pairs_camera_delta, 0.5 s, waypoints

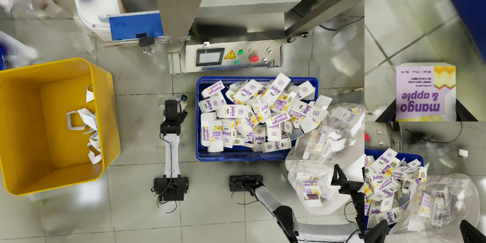R 639 180 713, 13 -81 56, 99 7 -13, 95. L -26 -71 1020, 15 -43 89, 87 49 10, 67. Camera 1063, 6 11 -99

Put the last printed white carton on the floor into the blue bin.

R: position x=+0 y=+0 z=-1 rotation rx=-0.2 ry=+0.2 rz=+0.0 | L: position x=-1 y=+4 z=-39 rotation rx=-0.1 ry=-0.1 rz=-0.2 grip=-2
